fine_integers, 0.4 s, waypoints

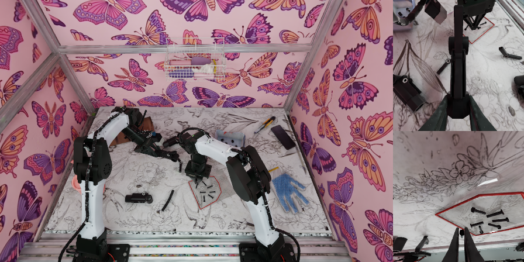R 272 -53 39, -24 4 -97, -29 -95 3, 7. L 390 130 94, -25 -65 -72, -94 34 2, 30. Camera -116 -51 884, 62 0 -78, 0 -100 -1
27221,-5264,3865,-30815,4710,3772,682,39006,13033,9367,14136,-19954,5430,3000

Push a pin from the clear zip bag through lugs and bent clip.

31950,-6213,9858,-29106,4303,1954,0,39182,12211,9367,14085,-20043,5654,0
